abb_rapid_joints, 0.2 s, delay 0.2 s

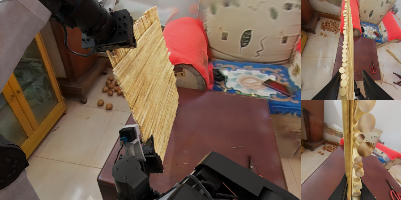R joints 57 84 14 65 58 -15, 281 -12 170, 100 -2 -4, -1 -95 31, 16. L joints -21 93 131 -82 -4 -24, 347 58 421, 69 -19 -69, -3 -97 24, 50. Camera -97 -87 631, 76 14 -63, 18 -98 0
T_ROB_R: MoveAbsJ [56.8,83.7,13.7,65.5,58.1,-14.7], vmax, fine, tool0;
T_ROB_R: g_MoveTo 16.4;
T_ROB_L: MoveAbsJ [-21.5,93.0,130.6,-81.7,-4.2,-24.1], vmax, fine, tool0;
T_ROB_L: g_MoveTo 49.6;

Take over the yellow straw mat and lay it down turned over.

T_ROB_R: MoveAbsJ [57.0,83.5,13.5,65.9,58.8,-13.2], vmax, fine, tool0;
T_ROB_R: g_MoveTo 0.0;
T_ROB_L: MoveAbsJ [-24.7,80.2,118.8,-72.6,-11.1,-25.6], vmax, fine, tool0;
T_ROB_L: g_MoveTo 49.7;
